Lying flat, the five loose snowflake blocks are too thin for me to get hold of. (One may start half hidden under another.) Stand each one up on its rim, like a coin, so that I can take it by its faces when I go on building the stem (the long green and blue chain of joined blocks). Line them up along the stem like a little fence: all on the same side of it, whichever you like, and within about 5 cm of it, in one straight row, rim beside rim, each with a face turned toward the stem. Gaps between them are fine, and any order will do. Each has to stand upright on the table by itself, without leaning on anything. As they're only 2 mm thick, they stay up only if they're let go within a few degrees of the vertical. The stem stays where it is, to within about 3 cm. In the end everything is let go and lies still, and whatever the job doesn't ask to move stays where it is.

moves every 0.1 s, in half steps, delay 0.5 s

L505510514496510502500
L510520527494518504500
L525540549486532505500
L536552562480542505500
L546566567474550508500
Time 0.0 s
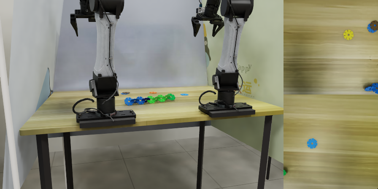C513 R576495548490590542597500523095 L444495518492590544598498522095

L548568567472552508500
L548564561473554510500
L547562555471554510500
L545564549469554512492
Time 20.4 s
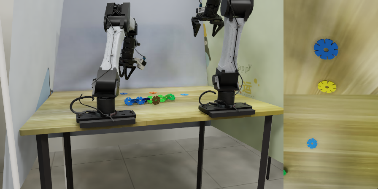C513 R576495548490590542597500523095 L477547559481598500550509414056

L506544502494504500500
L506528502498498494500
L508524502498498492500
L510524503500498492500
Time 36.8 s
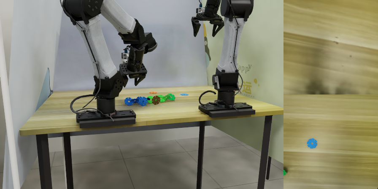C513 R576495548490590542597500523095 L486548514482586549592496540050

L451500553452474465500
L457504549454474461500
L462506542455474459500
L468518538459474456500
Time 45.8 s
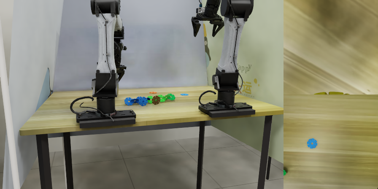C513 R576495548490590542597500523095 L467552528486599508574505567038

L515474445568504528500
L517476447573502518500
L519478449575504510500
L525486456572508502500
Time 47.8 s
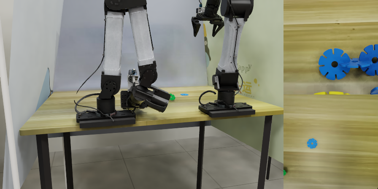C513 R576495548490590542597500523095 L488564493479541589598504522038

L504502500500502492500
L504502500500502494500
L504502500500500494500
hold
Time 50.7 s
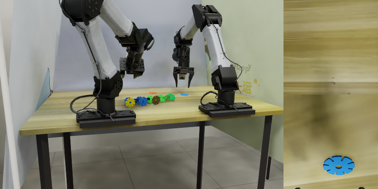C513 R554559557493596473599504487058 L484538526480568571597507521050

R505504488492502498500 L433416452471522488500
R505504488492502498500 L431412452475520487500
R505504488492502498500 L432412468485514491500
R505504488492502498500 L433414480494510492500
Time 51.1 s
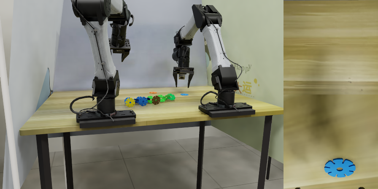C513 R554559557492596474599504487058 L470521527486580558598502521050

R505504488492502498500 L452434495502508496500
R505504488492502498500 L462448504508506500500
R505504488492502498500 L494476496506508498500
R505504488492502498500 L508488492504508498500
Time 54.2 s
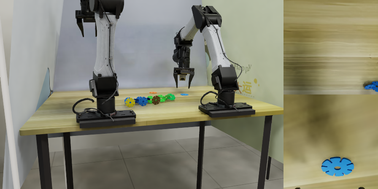C513 R554559556493595471599503485058 L445496517493590542598498521050

R513520489488498499500
R515530485484498497500
R513534485484498497500
R509526487488498499500
R507518490492498498500
R506514492494498500500
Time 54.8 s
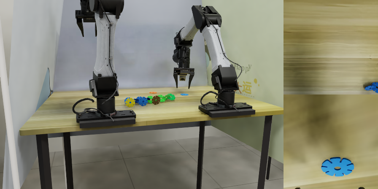C513 R554561556493595469599503485058 L444495518493590543598498521050

R506516492
R508520492494498498500
R508524492494498498500
R508528492494498498500
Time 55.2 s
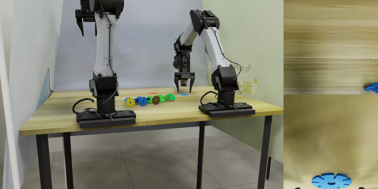C513 R556566554494592462599500485058 L444495518492590543598498521050

R507534490492496496500
R507532490494496496500
R507532490494496496500
R508530492496496498495
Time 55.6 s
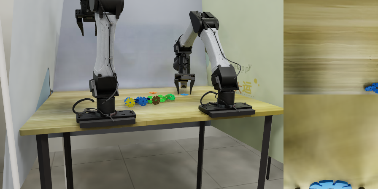C513 R556567553494592460599500484058 L444495518492590544598498521050

R508528492496496498495
R506524492498496498490
R506520494498496498490
R506514496500496498490
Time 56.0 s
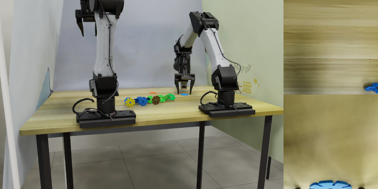C513 R556567553494591459599500484058 L444495518492590543598498521050

R504508498502496500490
R502504500504496500490
R498500500504496500490
R498500500504496500495
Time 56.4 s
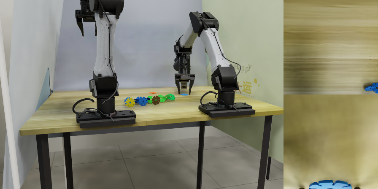C513 R556567553494591459599500484045 L444495518492590543598498521050

R500500502504496500495
R502500502504496500495
R502500502504496500505
R504482498502498498500
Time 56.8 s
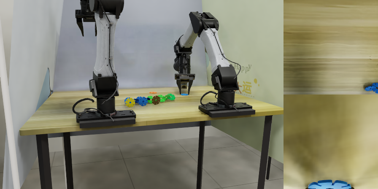C513 R556567553494591459599499484038 L444495518492590543598498521050

R508462494498500494500
R501446512522498493500
R492436531546494493500
R483430515564490494500
R474428498574486494500
R469442478576486494500
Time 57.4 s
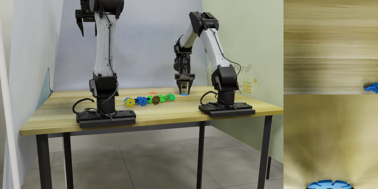C513 R556566553494591458599499484038 L444495518492590543598498521050

R468456474576486496500
R470466472576490498500
R470468474576492500500
R468468474578494501500
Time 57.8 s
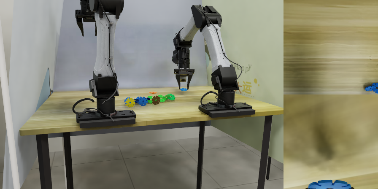C513 R554559553497596473599500487038 L444495518492590543598498521050

R468466472580496503500
R470466470581500507500
R470466470581504511500
R470464472579506517500
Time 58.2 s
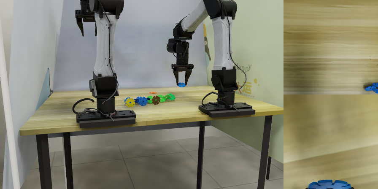C513 R549553541500600503600500497038 L444495518492590543598498521050

R470464470579506521500
R468464468578506529500
R466464466576506536500
R458468464572502540500
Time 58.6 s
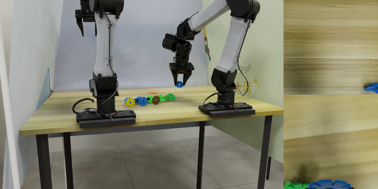C513 R545551528498594534600499508038 L444495518492590543598498521050

R452472463571498542500
R436482462567488542500
R424488460561480544500
R439496490549486543500
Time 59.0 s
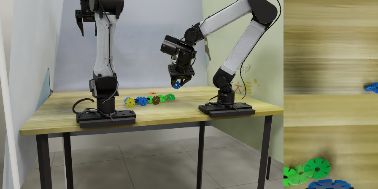C513 R539550517488579561598500518038 L444495518492590543598498521050

R455500515535496544500
R484510533524504533500
R500520534519508521500
R507520524515506511500
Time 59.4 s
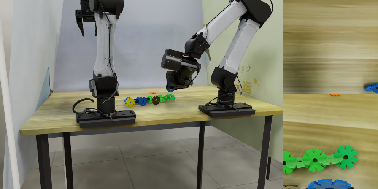C513 R531552506473557577594500533038 L444495518492590543598498521050

R509516515512504505500
R505506510510502505500
R507500510508502504500
R508502506
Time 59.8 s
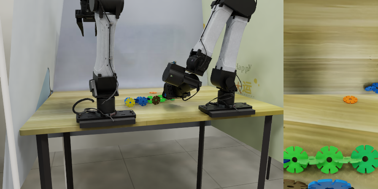C513 R528559507464544583592502539038 L444495518492590543598498521050

R510502503502500498500
R508498504500500502500
R504496502498500504500
R504494502
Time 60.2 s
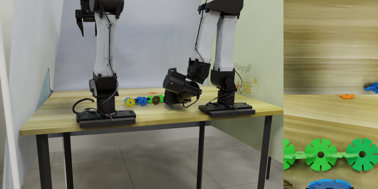C513 R529564508466541585592498538038 L444495518492590543598498521050

R504496502
R504496502
R504496502
R504496502
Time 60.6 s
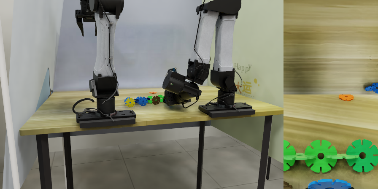C513 R529564509466540585592498538038 L444495518492590543598498521050

R504496502
R504496502
R504496502
R504496504
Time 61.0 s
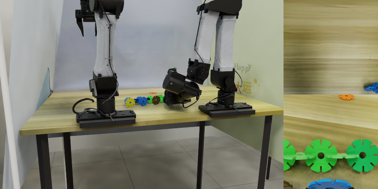C513 R529564508466541585592498538038 L444495518492590543598498521050

R504496504
R502496502
R500496502
R500496502
R500496502
R500496502
R500496502
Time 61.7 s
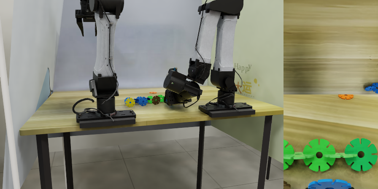C513 R530564509466541584592499538038 L444495518492590543598498521050

R500496502
R500496502
R500496502
R500496502
R500496502
R498496500502500502514
R496494500502502504513
R494492500502502506508
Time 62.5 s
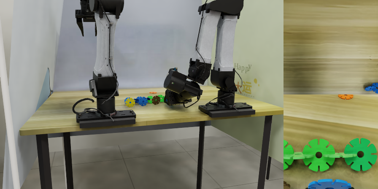C513 R530564509465541584592499538038 L444495518492590543598498521050

R494490502502502508500
R512488501506506500500
R534486502508512494500
R542478494505512488500
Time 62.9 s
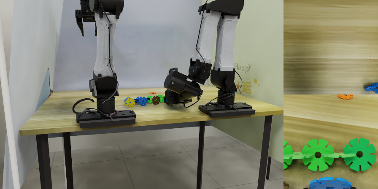C513 R530564509465541584592499538046 L444495518492590543598498521050

R539468486501510486500
R527458480491510483500
R521452481483510477500
R504450498469518480500
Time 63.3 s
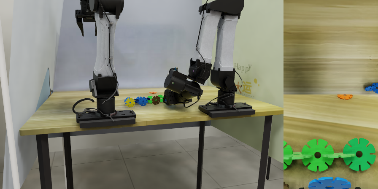C513 R531564509466541585593499537051 L444495518492590543598498521050

R491450515459526482500
R490462541455534485500
R491476549451534483500
R493490554449532485500
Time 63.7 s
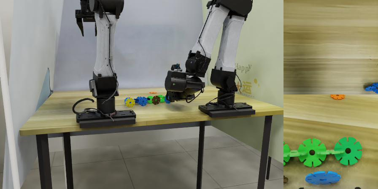C513 R533559506471545584594498534051 L444495518492590543598498521050

R489494557447532487500
R483498557446532493500
R481498557446534497500
R479500557446534503500
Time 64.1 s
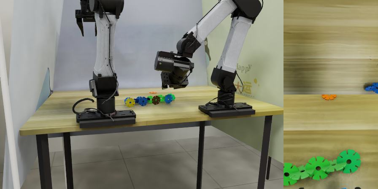C513 R529550510485561578599503517051 L444495518492590543598498521050

R479502557446536505500
R477504555446538509505
R475504554445540513505
R473506552447540517505
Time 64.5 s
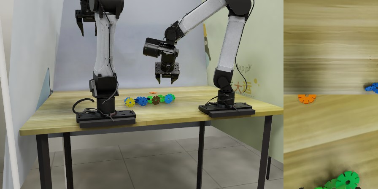C513 R527547523502578562600503492051 L444495518492590543598498521050

R473506552447542521500
R471510548449542525500
R469510548450542527500
R467512548454542533500
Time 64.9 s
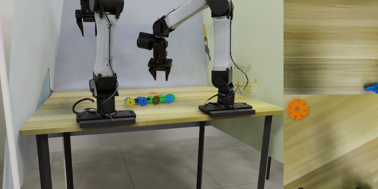C513 R523546537509591541595504469054 L444495518492590543598498521050

R463514548456542537500
R457516553462540542500
R450516561469540548500
R455526555471540550500
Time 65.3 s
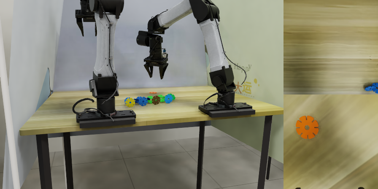C513 R519545551503598519585507447057 L444495518492590543598498521050

R459536549473540550500
R479554525472534538500
R496570506471528526500
R501574486473518514500
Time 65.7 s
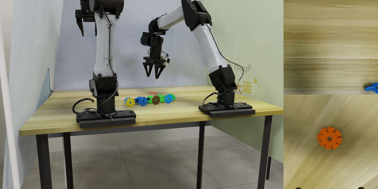C513 R515547563486599504569512429057 L444495518492590543598498521050

R501568480476512505500
R495538480482504503500
R493514482488500501500
R495506486490500501500
